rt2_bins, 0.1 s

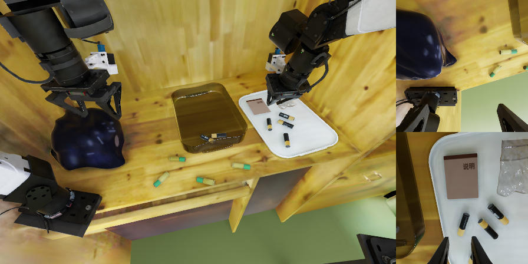R 360 -143 97, 25 14 -96, 27 -96 -7, 29. L 159 279 201, -1 0 -100, -1 -100 0, 85. Camera -77 -5 439, 64 17 -75, 17 -98 -7

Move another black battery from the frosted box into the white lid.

0 126 133 128 129 128 142 178 128 128 128 128 128 128 25
